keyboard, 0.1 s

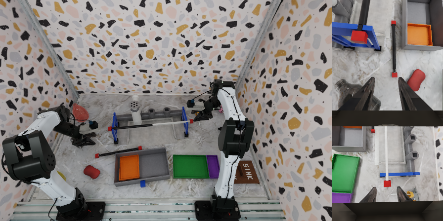R 162 693 543, -57 82 2, -11 -10 99, 45. L -365 750 429, 56 82 8, 19 -3 -98, 46. Camera 873, 1 77 64, 100 -1 0

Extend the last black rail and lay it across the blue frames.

L> a8 f8 s7 k1
